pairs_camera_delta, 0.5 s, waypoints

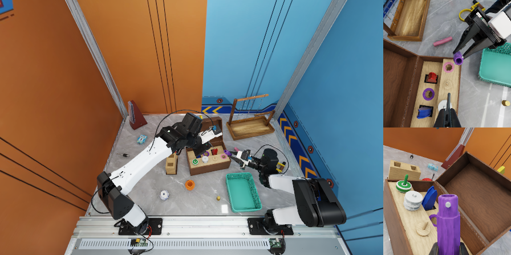R 204 142 826, -88 -28 39, 38 -91 19, 19. L 80 81 722, 65 23 72, 31 79 -53, 5. Camera 879, -1 -65 -76

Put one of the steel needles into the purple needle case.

R: position x=+0 y=+0 z=+0 rotation rx=-0.1 ry=-0.3 rz=+0.1 grip=-19 | L: position x=+57 y=+14 z=+9 rotation rx=+5.0 ry=+10.9 rz=+5.4 grip=-5
